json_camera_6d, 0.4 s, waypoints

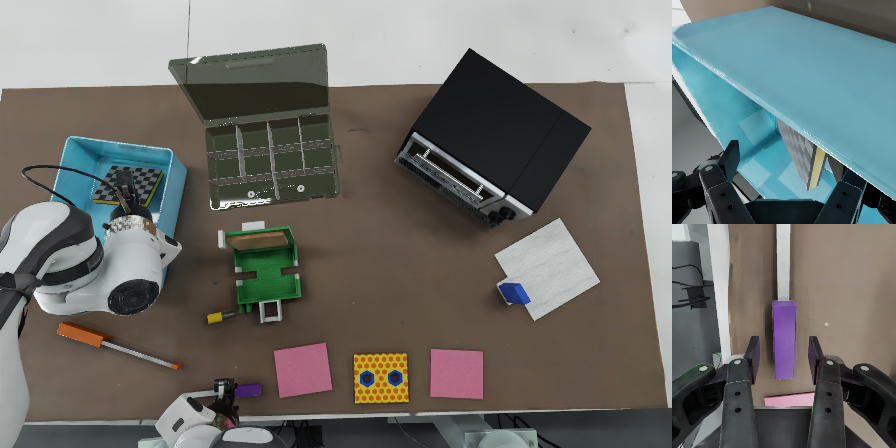R -220 371 783, -6 8 100, -7 -99 7, 44. L -453 -72 809, -42 -54 73, -11 83 55, 80. Camera 877, 1 -14 -99
{"right": {"position": [-0.220, 0.371, 0.783], "rotation": [-0.995, 0.066, -0.068, -0.071, -0.995, 0.072], "gripper": 0.044}, "left": {"position": [-0.453, -0.072, 0.809], "rotation": [0.900, -0.150, 0.410, -0.111, 0.831, 0.546], "gripper": 0.080}}

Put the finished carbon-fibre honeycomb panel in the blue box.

{"right": {"position": [-0.221, 0.371, 0.768], "rotation": [-0.995, 0.061, -0.073, -0.069, -0.992, 0.106], "gripper": 0.044}, "left": {"position": [-0.453, -0.072, 0.808], "rotation": [0.899, -0.151, 0.412, -0.111, 0.830, 0.546], "gripper": 0.080}}
